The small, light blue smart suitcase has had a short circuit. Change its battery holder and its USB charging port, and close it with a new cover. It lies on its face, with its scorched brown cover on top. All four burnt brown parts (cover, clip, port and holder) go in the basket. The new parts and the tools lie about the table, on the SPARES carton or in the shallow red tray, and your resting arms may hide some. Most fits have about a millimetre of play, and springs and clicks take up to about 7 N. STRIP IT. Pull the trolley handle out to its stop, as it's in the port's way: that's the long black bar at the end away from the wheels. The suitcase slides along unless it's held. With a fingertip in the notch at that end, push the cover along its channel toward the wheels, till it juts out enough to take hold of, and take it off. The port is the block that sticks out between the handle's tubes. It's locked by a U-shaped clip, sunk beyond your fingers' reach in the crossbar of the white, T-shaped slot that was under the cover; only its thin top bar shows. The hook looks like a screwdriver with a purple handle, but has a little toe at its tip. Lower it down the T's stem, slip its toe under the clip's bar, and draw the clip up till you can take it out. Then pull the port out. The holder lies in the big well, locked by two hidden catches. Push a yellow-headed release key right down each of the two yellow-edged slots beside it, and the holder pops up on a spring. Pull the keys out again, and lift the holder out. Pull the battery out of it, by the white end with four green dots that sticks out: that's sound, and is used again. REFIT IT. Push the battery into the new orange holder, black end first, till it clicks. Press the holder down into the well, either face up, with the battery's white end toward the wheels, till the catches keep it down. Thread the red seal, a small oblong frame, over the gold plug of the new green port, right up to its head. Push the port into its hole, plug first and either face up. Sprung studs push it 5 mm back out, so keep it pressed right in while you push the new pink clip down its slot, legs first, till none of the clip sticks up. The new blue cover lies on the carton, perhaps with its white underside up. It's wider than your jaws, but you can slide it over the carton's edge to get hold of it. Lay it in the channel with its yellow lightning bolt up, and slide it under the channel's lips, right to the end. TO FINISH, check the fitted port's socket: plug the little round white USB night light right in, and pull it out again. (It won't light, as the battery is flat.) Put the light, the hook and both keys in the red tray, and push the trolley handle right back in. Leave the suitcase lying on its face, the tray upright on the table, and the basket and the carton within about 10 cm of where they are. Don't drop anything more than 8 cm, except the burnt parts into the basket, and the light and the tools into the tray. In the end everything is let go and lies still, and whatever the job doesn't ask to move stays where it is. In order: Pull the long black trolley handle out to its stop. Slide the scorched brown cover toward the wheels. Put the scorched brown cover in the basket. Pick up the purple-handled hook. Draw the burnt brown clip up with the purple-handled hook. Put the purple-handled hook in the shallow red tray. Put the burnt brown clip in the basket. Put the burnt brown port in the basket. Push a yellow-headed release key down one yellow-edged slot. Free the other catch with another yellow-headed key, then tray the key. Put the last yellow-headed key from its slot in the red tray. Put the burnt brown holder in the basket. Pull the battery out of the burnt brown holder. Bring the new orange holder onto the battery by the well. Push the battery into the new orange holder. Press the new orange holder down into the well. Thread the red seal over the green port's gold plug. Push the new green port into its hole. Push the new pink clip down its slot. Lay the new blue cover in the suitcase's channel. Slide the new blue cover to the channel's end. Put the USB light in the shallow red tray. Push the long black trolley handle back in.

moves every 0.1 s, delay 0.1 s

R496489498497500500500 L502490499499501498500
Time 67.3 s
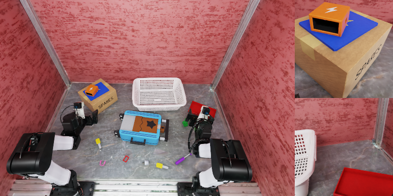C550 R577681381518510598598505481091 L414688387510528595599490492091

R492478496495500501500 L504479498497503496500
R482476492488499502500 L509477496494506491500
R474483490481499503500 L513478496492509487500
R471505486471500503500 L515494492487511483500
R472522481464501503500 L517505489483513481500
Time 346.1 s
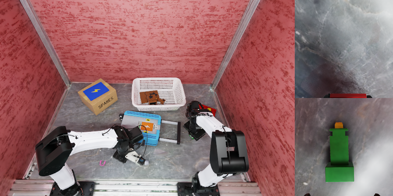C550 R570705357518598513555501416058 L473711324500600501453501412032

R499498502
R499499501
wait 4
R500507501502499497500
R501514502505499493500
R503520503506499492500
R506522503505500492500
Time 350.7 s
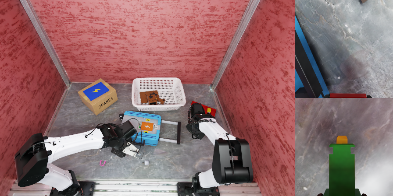C550 R573703358519594527574504433033 L476697333524595521456530415032

R489469505505469506490 L513465530520502479500
R486469508507468506490 L515463532521503478500
R482471510508468505490 L516463533521503477500
R479473512509468505490 L518463533522503476500
R477474514510469504490 L520463533522503475500
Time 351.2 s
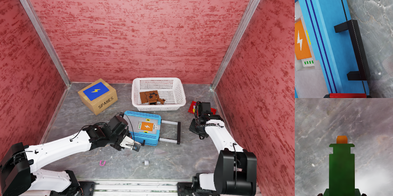C550 R571696358505594534592508462033 L479687343544580540465556425032

R476474514512469504490 L521462533522504475500
R475474516513470504490 L522462535523504474500
R474474517514470503490 L522461536524504473500
R474474519516470503490 L523463538525504473500
R473474521517470503490 L523465539525504473500
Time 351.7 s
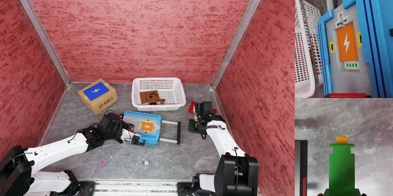C550 R565693360492592539599511495033 L483680355562557554481577440032

R472473521518470503490 L524470541525504473500
R470474521519470503490 L522471541526504473500
R468474520519470502490 L521468539527504473500
R467474520520470502490 L519464536527504473500
R467475519520470502490 L516460529525504475500
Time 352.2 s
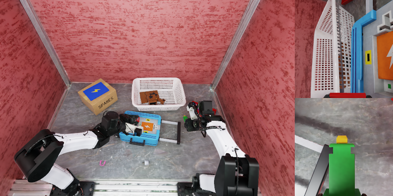C550 R558689364479586546596508528033 L490682371573531561499590456032

R467476518521470502490 L513460523523504477500
R466478517521471502490 L509459514518503482500
R466479516521471501490 L506460508515502486500
R466479515521471501490 L502464503511501489500
R466479516521471501490 L501472501508501492500
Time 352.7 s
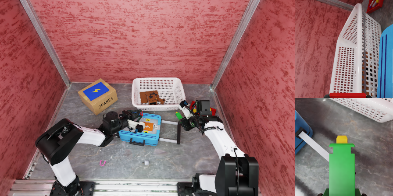C550 R550686369466578553583498556033 L493678376577511562511594469032

R466481515521472501490 L500478501506501493500
R465483515521472501490 L500480501506501494500
R465484514521472500490 L499483501505500495500
R466482514522472500490 L499487501504500496500
R466481514523473500490 L499492501502500498500
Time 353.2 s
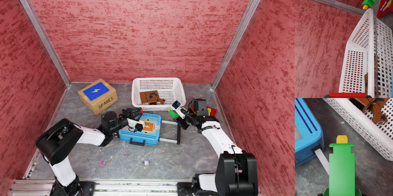C550 R542684373454570555562481576033 L494674376578505562516595473032

R466481513523473500490 L499496500
R466482512523473500490 L500498500
R466481512523473500490
R466481511524474500490
R466480511524474500490
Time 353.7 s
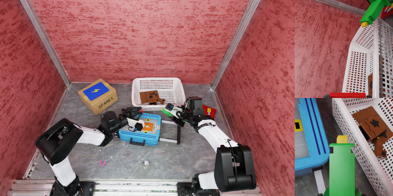C550 R533682377443561555539461583033 L493673377578503562517595474032

R466479510525475501490
R467479510525475501490
R467478510526475500490
R467479509526475500490
R467477509527476500490 L500503500
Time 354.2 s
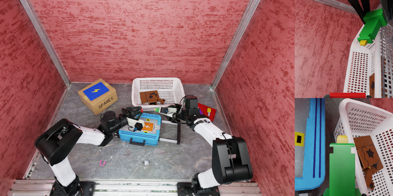C550 R525681381433552553516440578033 L493672377578503562517595474032

R467475510528476501490 L500503500
R469473510528477501490 L500502500
R470472510527478501490
R472471509526480501490
R473471508524481502490
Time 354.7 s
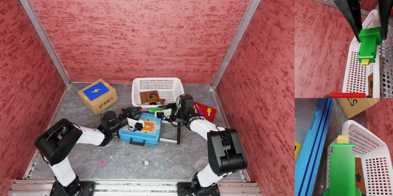C550 R517680384424543549497422563033 L493672376578504562516595473032

R475473507522483502490
R477475506520484502490
R478476505519485503490
R479477504517485503490
R483478502514488503490
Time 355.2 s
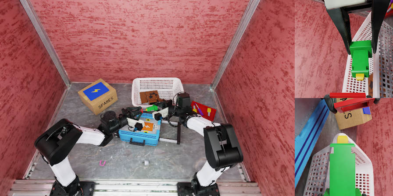C550 R512678386419537546487413547033 L493672376578504562516595473032

R483478501513488503490
R483479501513489503490
R482480502513488503490
R482481502513488503490
R485481501511490503490
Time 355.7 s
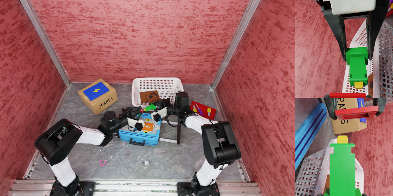C550 R510677388417533544483409537034 L493672376578504562516595473032

R488481500509491504490
R489481499507492504490
R490482499505493504490
R490483499505494504490
R490484499504494504490
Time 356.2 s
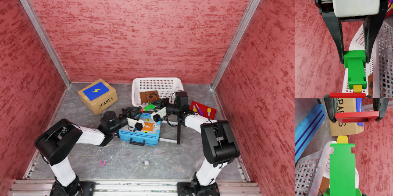C550 R509676388415531543482407532034 L493672376578504562516595473032

R492487499503495504490
R495491499502496503490
R497496499
hold
hold
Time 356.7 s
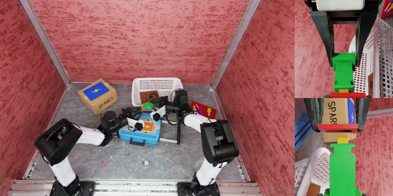C550 R506672388412527540483405528034 L493672376578504562516595473032

hold
hold
R501502500
R501503499
R501503499
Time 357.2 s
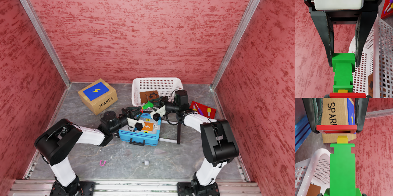C550 R506672388412527540484405528034 L493672376578504562516595473032

R501503499
R501504499
R501504499
R501504499
R501504499
R501504499
R501504499
R501504499
R501503500
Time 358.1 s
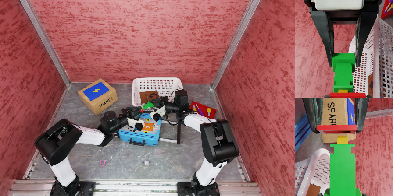C550 R506673387412527540484405528034 L493672376578504562516595474032

hold
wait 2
R498500499
R496500498500499500490
R494500496
R493499496500498500490
